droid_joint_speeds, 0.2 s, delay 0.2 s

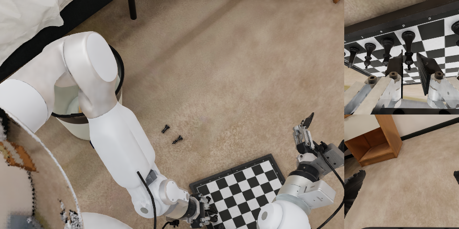R joints -49 75 -2 82 42 3 15, 669 -69 315, 96 23 -16, 16 -92 -37, 101. L joints 1 -67 104 -89 93 7 32, 369 -5 49, 43 -41 -80, 69 72 0, 17. Camera 122 -76 1142, 32 32 -89, 71 -70 0

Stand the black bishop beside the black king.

[0.00, 0.00, 0.00, 0.00, 0.00, 0.00, 0.00, 0.00, -0.16, 0.20, 0.00, -0.39, -0.03, -0.02, 0.14, 0.83]
